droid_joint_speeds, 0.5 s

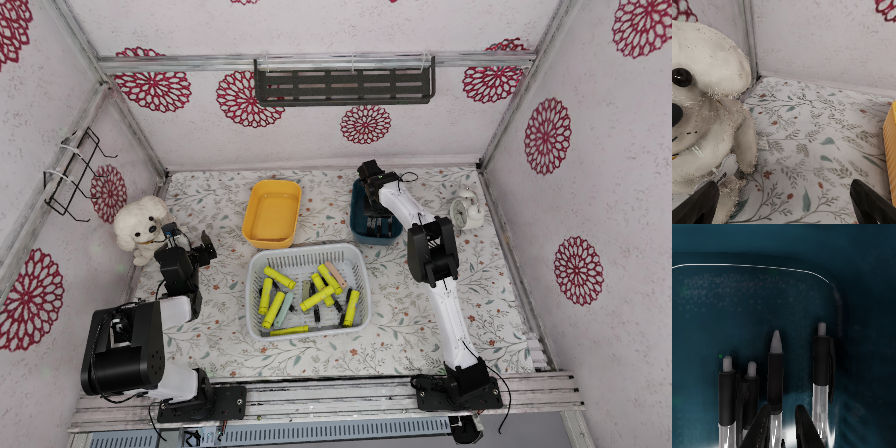R joints 19 147 128 -56 15 22, 541 -180 27, 33 -18 -93, -14 -98 15, 18. L joints 7 87 26 45 -9 -4, 395 383 130, 91 27 -30, 29 -96 1, 92. Camera -113 1 951, 55 -3 -83, -4 -100 1

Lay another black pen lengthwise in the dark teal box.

[0.01, -0.04, 0.25, -0.40, 0.00, 0.01, 0.82, 0.00, 0.00, 0.00, 0.00, 0.00, 0.00, 0.00]
